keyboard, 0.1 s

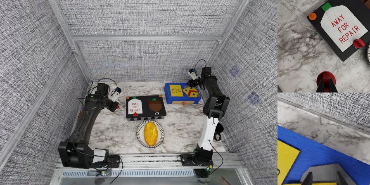R 457 747 721, -26 76 60, 91 -1 41, 35. L -155 667 431, 30 86 41, 81 0 -58, 8. Camera 889, 0 77 63, 100 0 0

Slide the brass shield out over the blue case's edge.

L> x8
